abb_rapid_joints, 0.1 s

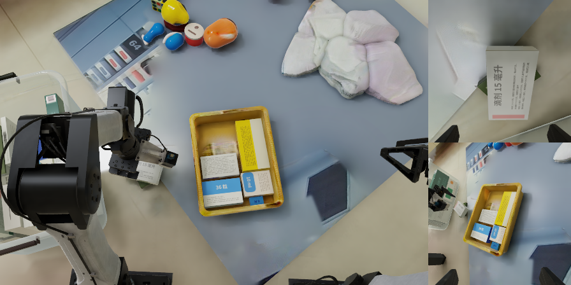R joints -43 98 70 -76 -54 -66, 284 -302 331, 44 70 -57, 43 -72 -55, 70. L joints 3 116 54 -26 1 105, 310 245 107, 3 -1 -100, -98 19 -3, 77. Camera 50 40 971, 34 1 -94, 4 -100 1
T_ROB_R: MoveAbsJ [-42.9,98.4,69.8,-76.2,-54.1,-66.4], vmax, fine, tool0;
T_ROB_R: g_MoveTo 70.4;
T_ROB_L: MoveAbsJ [3.5,116.2,54.1,-26.4,0.7,104.6], vmax, fine, tool0;
T_ROB_L: g_MoveTo 76.9;

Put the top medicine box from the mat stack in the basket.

T_ROB_R: MoveAbsJ [-43.0,97.1,70.2,-79.8,-52.9,-66.7], vmax, fine, tool0;
T_ROB_R: g_MoveTo 69.5;
T_ROB_L: MoveAbsJ [3.4,117.4,54.2,-26.9,-0.1,105.1], vmax, fine, tool0;
T_ROB_L: g_MoveTo 77.3;
